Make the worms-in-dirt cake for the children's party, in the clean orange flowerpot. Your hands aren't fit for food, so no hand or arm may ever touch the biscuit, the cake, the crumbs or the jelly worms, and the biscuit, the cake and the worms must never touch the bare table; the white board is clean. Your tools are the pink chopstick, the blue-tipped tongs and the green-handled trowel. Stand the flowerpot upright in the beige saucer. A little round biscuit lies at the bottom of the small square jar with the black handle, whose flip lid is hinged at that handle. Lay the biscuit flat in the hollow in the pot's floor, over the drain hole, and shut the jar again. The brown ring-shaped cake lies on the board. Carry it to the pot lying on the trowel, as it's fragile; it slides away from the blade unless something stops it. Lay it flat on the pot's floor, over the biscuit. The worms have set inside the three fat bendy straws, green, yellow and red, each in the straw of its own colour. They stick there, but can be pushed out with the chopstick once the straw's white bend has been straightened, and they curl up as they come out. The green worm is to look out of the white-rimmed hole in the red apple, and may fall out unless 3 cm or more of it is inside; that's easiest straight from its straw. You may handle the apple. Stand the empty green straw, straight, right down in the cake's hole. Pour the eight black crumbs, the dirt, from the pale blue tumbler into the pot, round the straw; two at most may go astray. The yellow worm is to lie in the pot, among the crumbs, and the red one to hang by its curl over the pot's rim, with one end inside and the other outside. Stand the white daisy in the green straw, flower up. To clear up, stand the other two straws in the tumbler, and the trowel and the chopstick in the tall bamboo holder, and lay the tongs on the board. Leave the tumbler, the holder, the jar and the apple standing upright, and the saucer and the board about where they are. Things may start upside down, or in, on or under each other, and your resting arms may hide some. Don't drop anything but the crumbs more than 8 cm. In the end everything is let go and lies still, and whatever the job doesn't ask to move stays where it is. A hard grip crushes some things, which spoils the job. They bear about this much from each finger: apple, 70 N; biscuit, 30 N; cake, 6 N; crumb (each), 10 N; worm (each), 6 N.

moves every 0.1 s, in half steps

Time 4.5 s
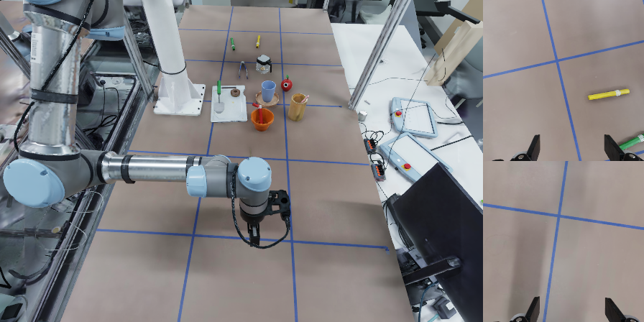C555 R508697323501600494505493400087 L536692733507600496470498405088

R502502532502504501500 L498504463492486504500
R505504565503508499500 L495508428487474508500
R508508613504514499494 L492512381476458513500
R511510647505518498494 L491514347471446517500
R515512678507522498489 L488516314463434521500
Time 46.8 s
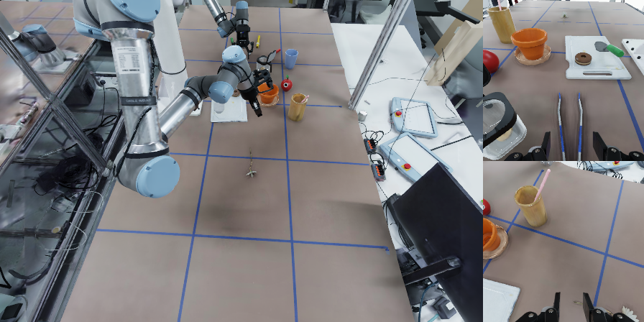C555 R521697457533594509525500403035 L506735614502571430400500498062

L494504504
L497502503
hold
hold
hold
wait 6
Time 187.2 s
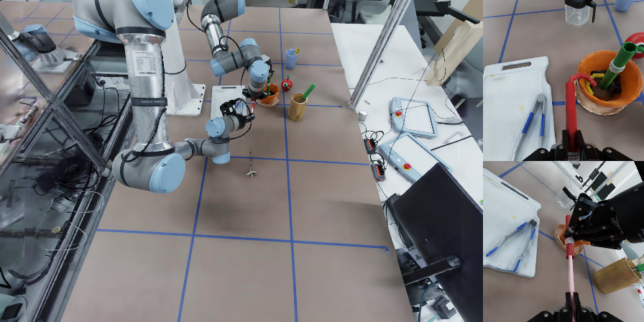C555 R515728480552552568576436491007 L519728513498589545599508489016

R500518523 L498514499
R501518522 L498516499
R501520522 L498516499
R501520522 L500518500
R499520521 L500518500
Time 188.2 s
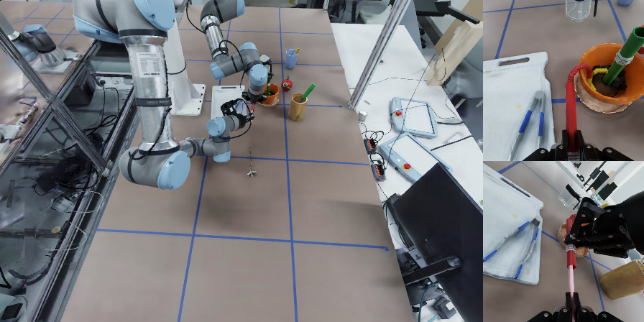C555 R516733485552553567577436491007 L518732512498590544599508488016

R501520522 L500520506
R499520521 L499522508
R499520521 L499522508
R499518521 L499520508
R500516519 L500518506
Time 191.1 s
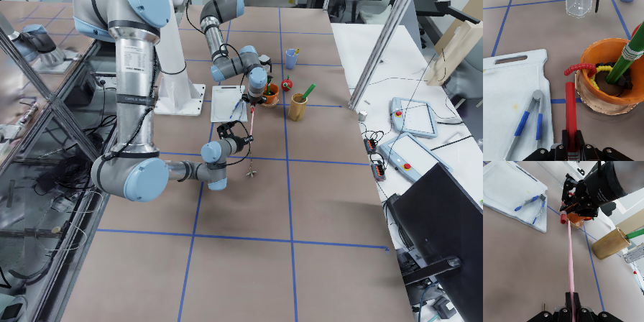C555 R513730448552556565578438492007 L518736514498590545599508489016

R555320536475510519493 L477424486
R558308552472512520493 L470392481496500501490
R562304559472512520493 L483368511487494495490
R561300561471512522493 L500352542477488492490
R570306566466514524493 L527354588464480488490
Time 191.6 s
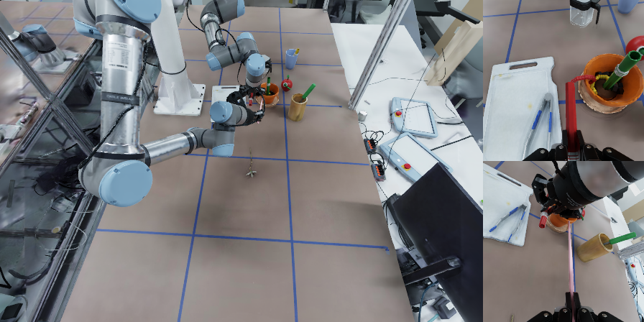C555 R523702456549570552583445496007 L515720513498592540599506490016

R577310573463514528493 L549356623457476483490
R595330581452520534493 L561360643450472481490
R610348586444522540493 L569364657448472480490
R626378590434526545493 L576372666444470479490
R641400595426530551493 L581378671442468478490
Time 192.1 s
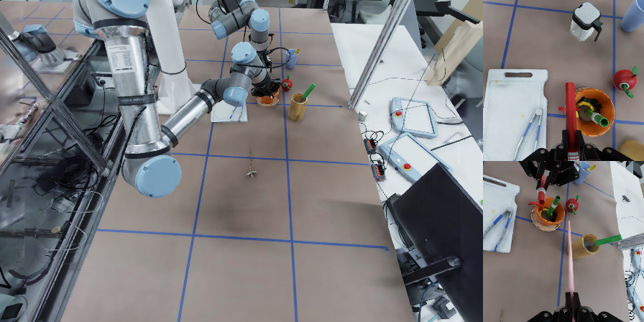C555 R537681468540587530591458500007 L525700533504599516600496504016

R652418599419532557493 L591398677438466477490
R661430604413536561493 L598414682434464475490
R662436606410536564493 L608442683433464475490
R658436607410536564493 L614464685431462474490
R635438595421532557493 L619482684429462473490
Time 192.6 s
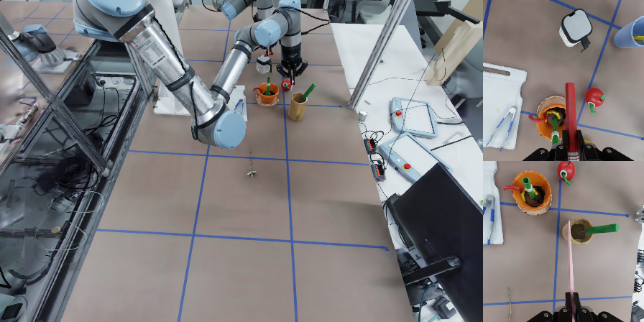C555 R561675482515598488599484496007 L541689559517597484596488525016

R606442579435526547493 L622496686429462473490
R569454551455518531493 L624504686427462473490
R540468531472512520493 L624508688427462473490
R520480515486506510493 L625512691429462473490
R511488506492504504493 L625512691429462473490
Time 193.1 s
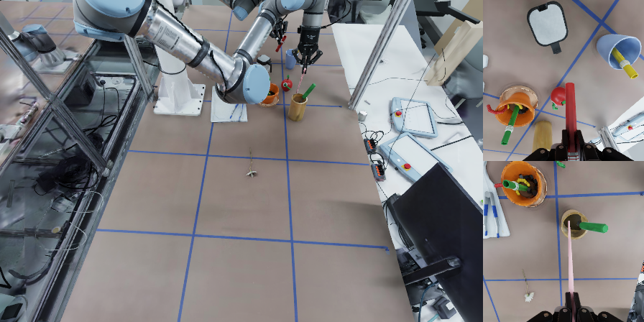C555 R571669490497594465599499489007 L561689585536582455587488548016

R506494502 L620512685431462474490
R503496499 L616512679433464475490
R503496499 L599512656442468478490
L584510637449474482490
L557506598466482488490
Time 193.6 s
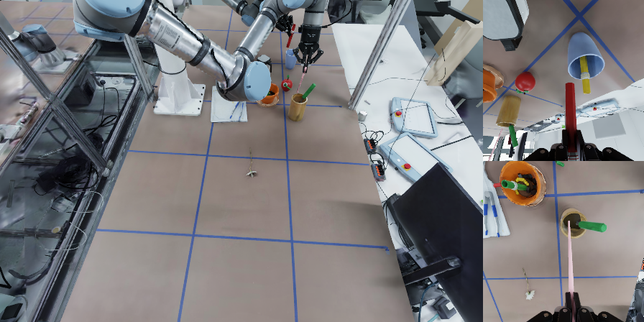C555 R572668490496593464599499489007 L576691608553560440577496564016

L537504565477488492490
L519502538489492496490
L510502520494496498490
L504502512
L502502507
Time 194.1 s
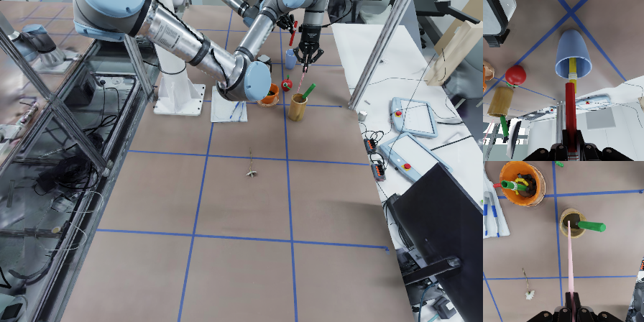C555 R572668490497593464599499488007 L581691615558553438573500568016

L501502504
R499504497
hold
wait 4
R499516502 L499518497
R499534502 L499536497
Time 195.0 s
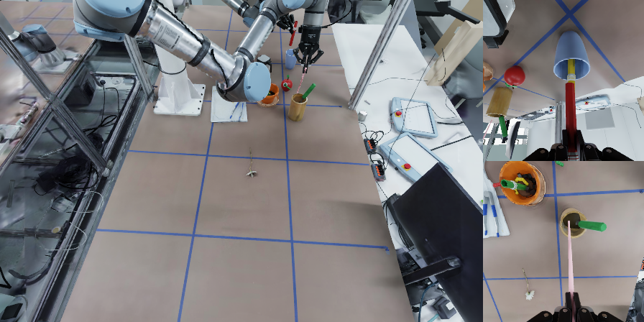C555 R572669490497593464599499488007 L581692616558553438573500568016

R499564502 L498568499
R499592502499500502493 L498596499
R499610502 L498616499
R497620501 L496626499501500503490
R497610501 L496618499
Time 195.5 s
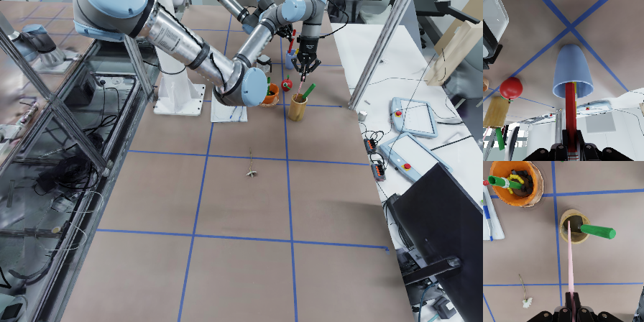C555 R572681490496593464599500489007 L581706616558553438573500568016

R497598501 L497606497
R497582501 L497588497
R497568501 L499572497
R499548502 L499550497
R500532500 L499532497
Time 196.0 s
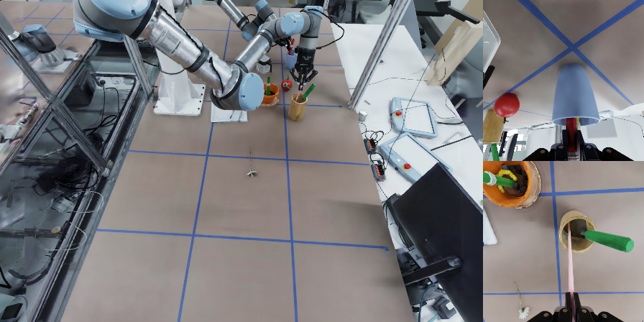C555 R572693490496593464599500489007 L581719616558554438573500568016

R500518500 L499518497
R498510499 L499510497
R498506499 L500504500
R498504499
hold
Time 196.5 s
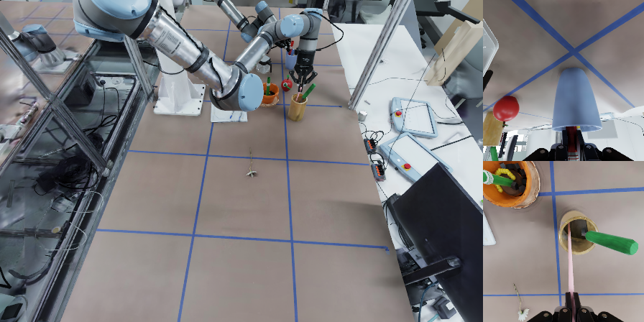C555 R572694490496593464599500489007 L580721616557554438573500568016

hold
hold
hold
hold
hold
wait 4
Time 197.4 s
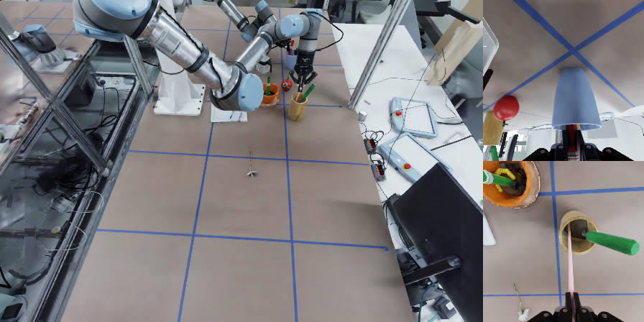C555 R572695490496593464599500488007 L581720616557554438573500568016

R500500500500500500523 L498500499500500500521
R500500500500500500523 L499500497500500500521
R500500500500500500523 L499500497500500500521
R500500500500500500523 L501502498500500500521
R500500500500500500513 L500502500500500500512
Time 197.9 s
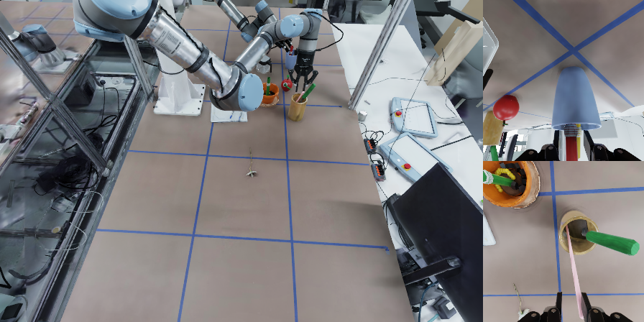C555 R572695490496593464599500488030 L581720616558554438573500568037

L498502499
hold
hold
hold
hold
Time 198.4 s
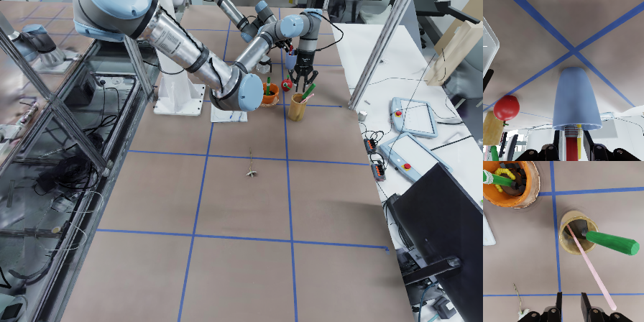C555 R572695490496593464599500488030 L580720616557554438573500568036

hold
hold
R502480507 L492486512
R502462513 L482472521
R501426522 L464448536
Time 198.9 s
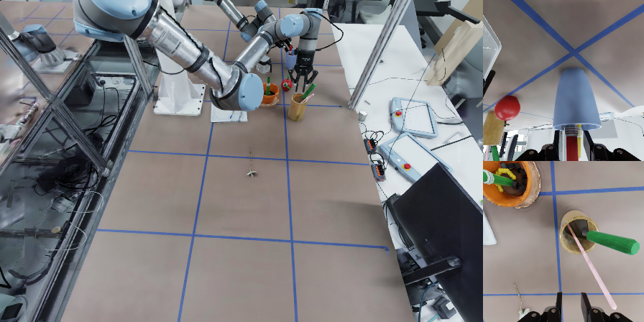C555 R571694490496593463599500488030 L579719617557554438573500568036

R500394530502500501500 L451426551
R470402488509498499500 L429414541499502497500
R440420446515496499500 L410410528497504497500
R412454400522496499500 L398424490497506497500
R392486366526494498500 L390438458495508496500
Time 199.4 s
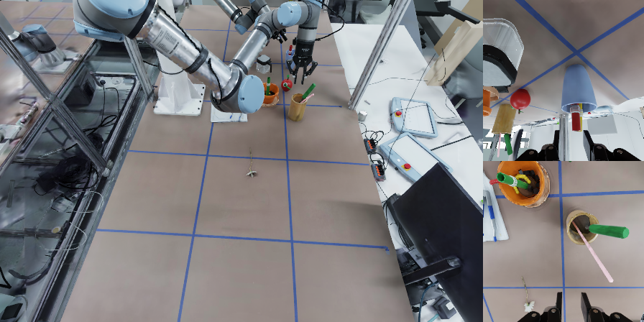C555 R566682487496595468599500490030 L568708621557553437574500567036

R379504346528494499500 L387456429495510496500
R374514338530494498500 L387466410495512496500
R371524335530494498500 L388472402495512496500
R371530335530494498500 L387474398493514496500
R374550338528494497500 L388476396493514496500
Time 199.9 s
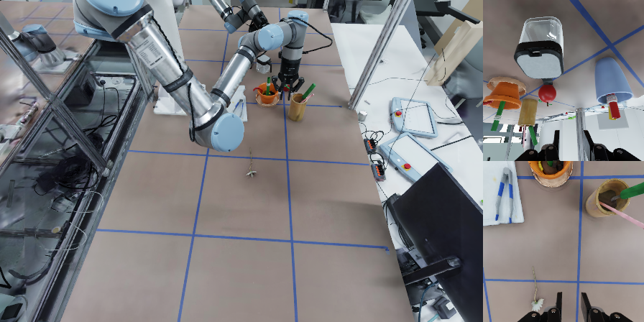C555 R547685463498598483600501493030 L552703609554550432578500563036

R377564341528494497500 L388476396493514496500
R386590353526494498500 L388478394493514496500
R391608361524496498500 L388478394495512496500
R400628373522496499500 L388478394495512496500
R406642381522496499500 L388478394495512496500
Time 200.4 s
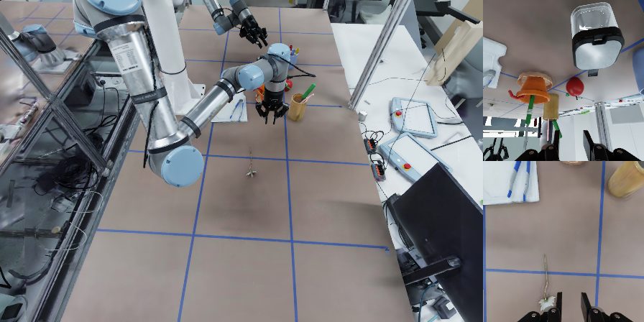C555 R531699440499600496600501495030 L535700593550546427582501557036

R407652388520496498500 L388478396493512496500
R409658389520496498500 L388478396493514496500
R414654394520496498495 L398478404493512496500
R418648400518496498495 L406480411495512496500
R430626415515496499494 L434484435497508497500
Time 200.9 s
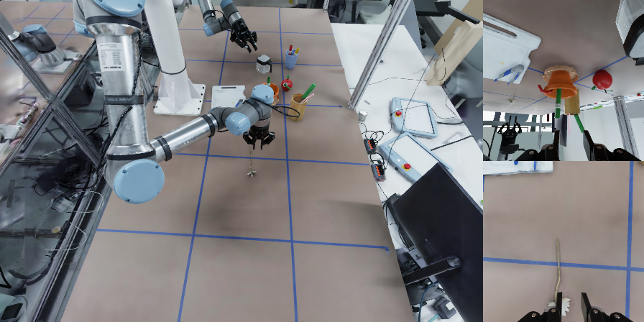C555 R518722424500600506600500497028 L519698578547543423586500552036

R441606427513498500490 L455488457
R458574450508498501500 L475492474
R473546468 L487494487
R485524482 L494496492
R492512491 L498496495
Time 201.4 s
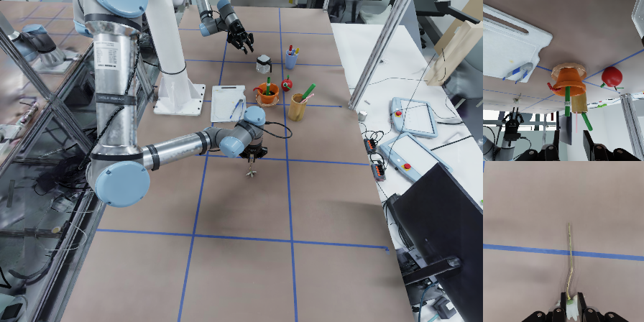C555 R512733417500599510600500498020 L515697575546542422586500550036

R497506497502500501505 L499496497
R498502499502500501505
R499500502500500500505
R501498503500500500505
hold
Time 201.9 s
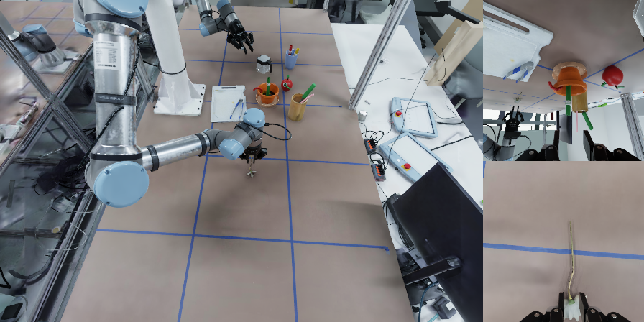C555 R512734416499599511600501498024 L515696574545542422586500550036

hold
hold
hold
hold
hold
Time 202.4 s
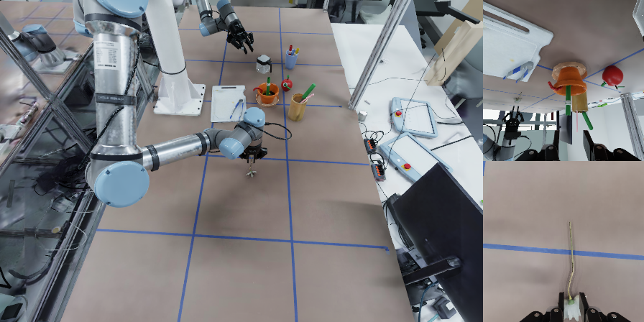C555 R512734417500599510600501498024 L515696574545542422586500550036

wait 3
R501522498
R503544499501498498500
R503568499
R503586499
R503584499
R500580500
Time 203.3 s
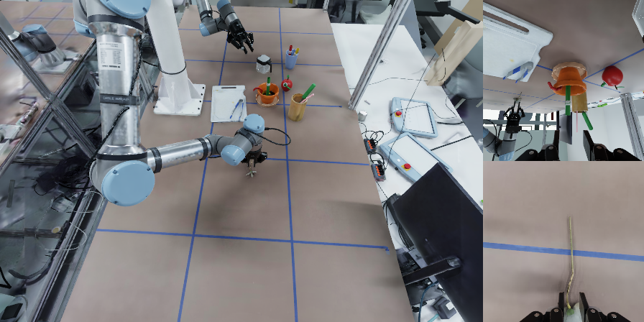C555 R513743417500599511600500499024 L515696574545542422586500550036

R500558500
R498538499
R498522499
R498512499
R498506499500498500476
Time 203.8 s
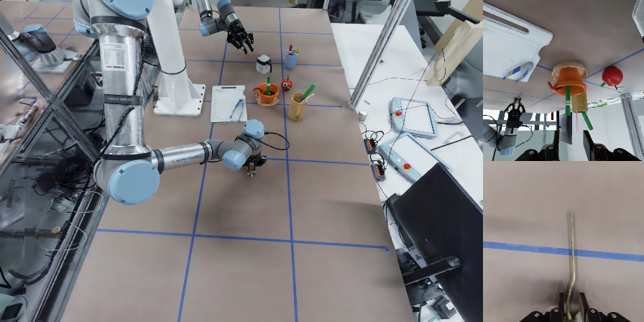C555 R513748417500599511600500500024 L515696574546542422586500550036

R497504501500498500476
R499502502500498500476
hold
R500500500500500500489
hold
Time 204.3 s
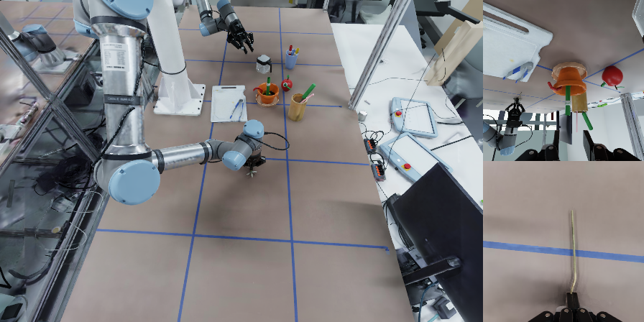C555 R513749417500599511600500500004 L515696574546542422586500550036

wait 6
R500476500
R500454500
R500414500
R500380500
R499352502498498499496
R500332506499496497496
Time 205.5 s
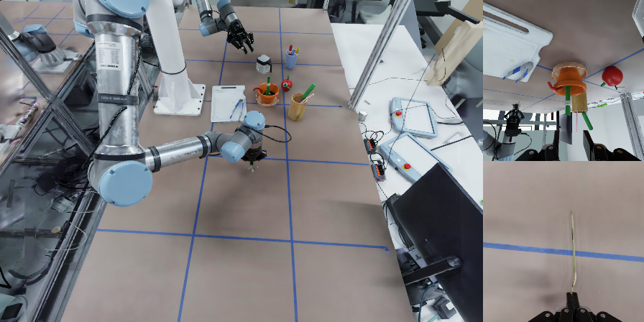C555 R513735417501599511600499500004 L515696574546542422586500550036

R500322530492484487496
R499318552486474478496
R502332587479458463496
R503346613471446450496
R503364634467438442496
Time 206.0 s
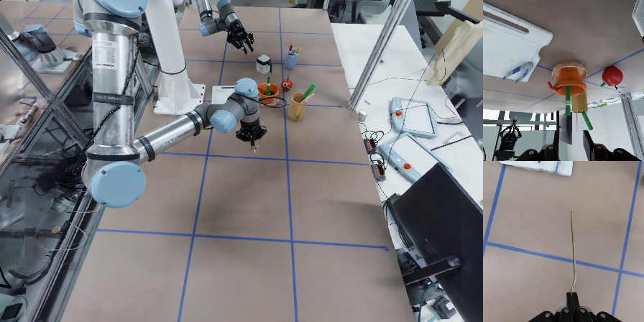C555 R513710426513599504598486516004 L515696574546542422586500550036

R502374647463432436496
R504380654461428434496
R504384660462426432496
R506386663462426432496
R506386663462426432496
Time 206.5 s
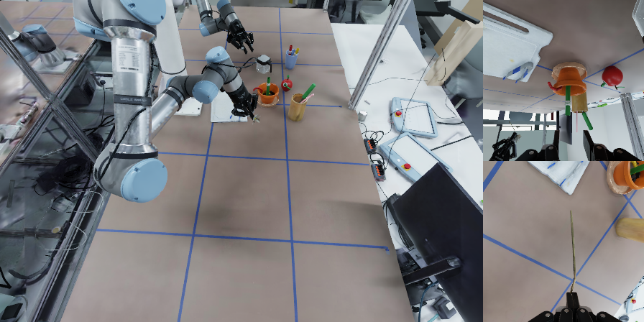C555 R514693449546589496576463554004 L515696574546542422586500550036

R505386664462426432496
R503386664462426432496
R506390667460426431496
R509394670460426431496
R521406679460428431496
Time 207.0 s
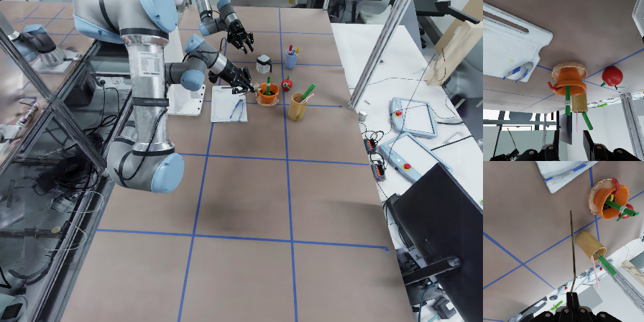C555 R516676474575566504533457584004 L515696574546542422586500550036

R532418684460428431496
R550442693462430432496
R567460700462430432496
R582482704463432435496
R595496704465436437496
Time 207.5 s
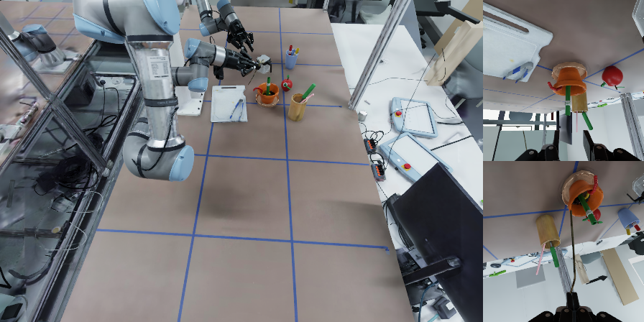C555 R524669503588540525486472595004 L515696574546542422586500550036

R600504695468440440496
R600508689469442443496
R586508661475452451496
R573508637478458459496
R550504593484472471496
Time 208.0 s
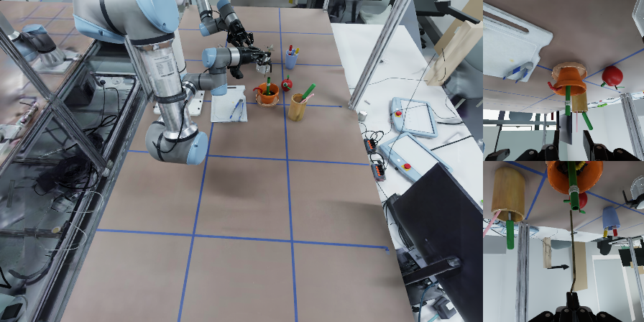C555 R537670529586522545455494589004 L515696574546542422586500550036

R532502560489482482497
R518500534493490489496
R509500518498496495496
R506500508
R502500505
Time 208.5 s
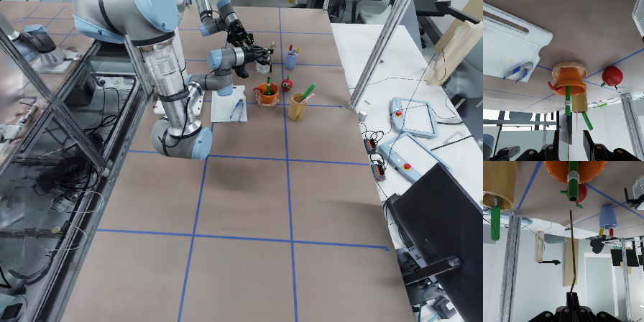C555 R540670535585518550450500586004 L515696574546542422586500550036

hold
hold
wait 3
R502514501501500504497
R504530501502500507497
R504540501504500508497
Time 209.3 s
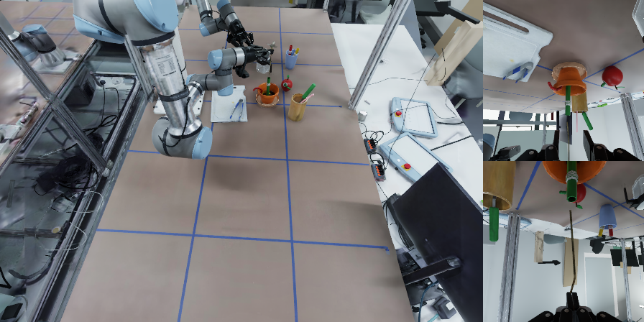C555 R541671535585519550450499586004 L515696574546542422586500550036

R504548501502500507497
R504548501
R502546501
R501556503
R499564502
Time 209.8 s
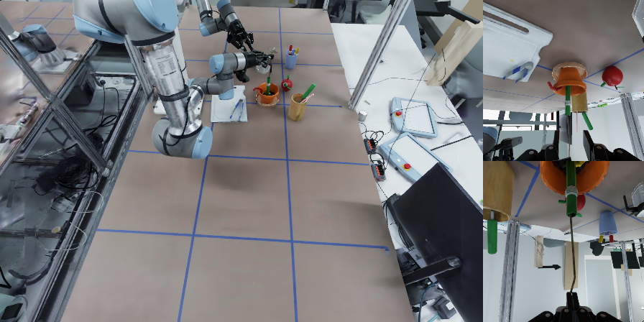C555 R542679535584520550450497586004 L515696574546542422586500550036

R499572502
R499578502
R499582502
R499584502
R499584502
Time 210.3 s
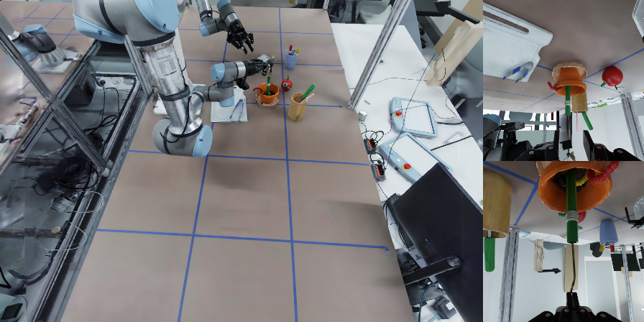C555 R542690535584520550450497586004 L515696574546542422586500550036

R499584504
R499584504
R499582504
R499562502
R499542502
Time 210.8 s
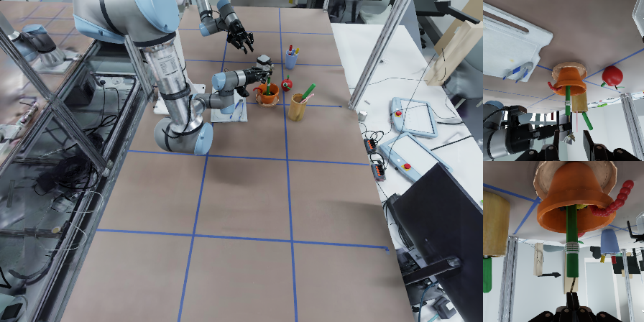C555 R542701536584520550450497586004 L515696574546542422586500550036

R499524502
R497512501
R497506501
hold
hold
